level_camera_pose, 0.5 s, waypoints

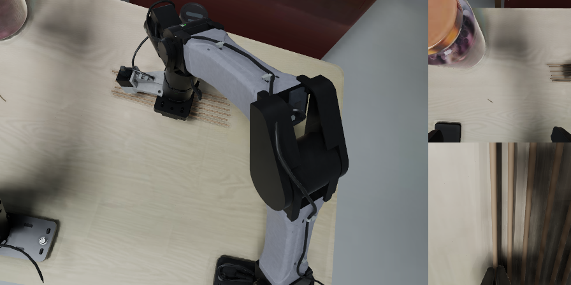R 63 685 311, 0 100 1, 21 -1 98, 3. L -237 395 335, 7 89 46, 99 1 -17, 92. Camera 702, 21 92 32, 98 -22 0
R516671328500600501521499598003 L441599334507589546599501483092

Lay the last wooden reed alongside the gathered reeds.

R515672328499600500519500598000
